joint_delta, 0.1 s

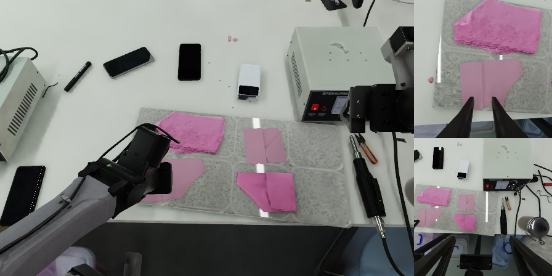R joints -13 76 100 -84 -6 -12, 277 -271 322, 51 1 -86, 2 -100 -1, 92. L joints -27 71 40 -32 -8 -26, 262 129 76, 44 -6 -89, 0 -100 7, 31. Camera 1 3 701, 51 1 -86, 2 -100 0

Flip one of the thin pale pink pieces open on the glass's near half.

L464498470526428461501
